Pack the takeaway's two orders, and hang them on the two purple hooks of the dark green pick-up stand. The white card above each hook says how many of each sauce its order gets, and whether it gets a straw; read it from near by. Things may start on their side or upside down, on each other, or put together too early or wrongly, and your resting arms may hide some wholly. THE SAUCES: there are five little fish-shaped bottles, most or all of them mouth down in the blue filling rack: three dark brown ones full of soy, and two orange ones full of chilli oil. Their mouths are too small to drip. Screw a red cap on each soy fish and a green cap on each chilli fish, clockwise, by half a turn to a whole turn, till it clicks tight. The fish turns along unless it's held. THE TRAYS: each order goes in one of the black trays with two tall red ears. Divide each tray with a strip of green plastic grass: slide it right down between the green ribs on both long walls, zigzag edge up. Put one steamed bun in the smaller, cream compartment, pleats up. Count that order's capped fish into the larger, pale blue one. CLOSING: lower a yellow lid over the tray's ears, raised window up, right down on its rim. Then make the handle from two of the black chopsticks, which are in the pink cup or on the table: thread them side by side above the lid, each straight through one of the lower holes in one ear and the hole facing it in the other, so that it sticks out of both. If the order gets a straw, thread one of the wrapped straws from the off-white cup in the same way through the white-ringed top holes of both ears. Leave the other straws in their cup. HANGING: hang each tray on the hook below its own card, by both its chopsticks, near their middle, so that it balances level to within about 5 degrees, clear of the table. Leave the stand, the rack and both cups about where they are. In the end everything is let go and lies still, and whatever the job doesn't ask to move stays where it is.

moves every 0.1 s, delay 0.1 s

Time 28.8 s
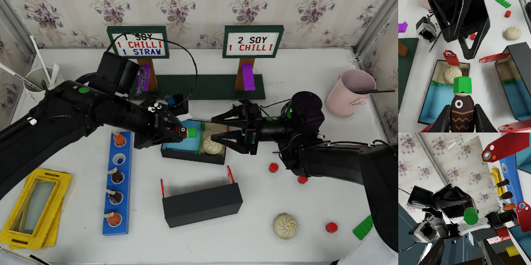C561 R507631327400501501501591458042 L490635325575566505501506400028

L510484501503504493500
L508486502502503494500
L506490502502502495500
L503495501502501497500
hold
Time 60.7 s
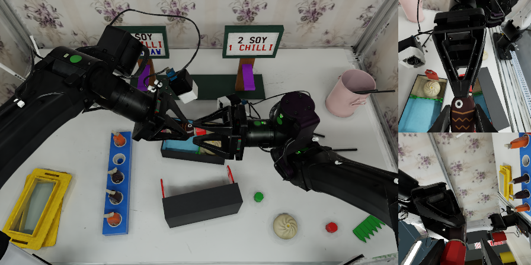C561 R498619318400501503501599485041 L494619317579560485496481402028

R501502500574500500500 L499505500
R501502500577500500500 L500504500
R501502500579500500500 L500504500
R501502500578500500500 L500503499
R500502500576500500500 L501502500
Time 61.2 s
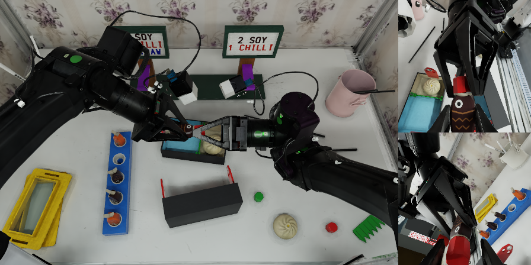C561 R498619317400500504502574567041 L493619317578561485497481402028

R500502500561500501500
R501501500548499501500
R501501500530499500500
R501501499518499500500
R500501499509499500500
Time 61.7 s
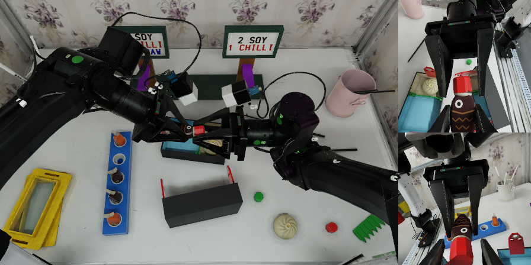C561 R498620318400499503503527596041 L493620317578561485497480402028

R500501499505499500500
hold
hold
R500501499500499500495
R500501499500499500495
